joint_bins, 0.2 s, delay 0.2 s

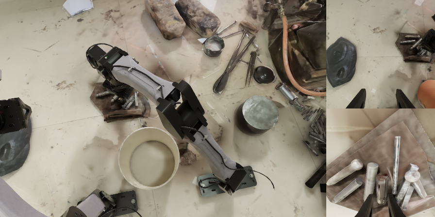R joints 38 141 128 -70 0 76, 392 105 45, 7 8 -99, -61 -79 -10, 22. L joints 32 81 103 -87 16 29, 265 324 315, 48 0 -88, -1 -100 -1, 45. Camera 41 11 787, 33 -7 -94, -20 -98 0

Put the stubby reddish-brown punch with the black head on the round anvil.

128 131 129 129 128 128 58 128 128 128 128 128 128 128
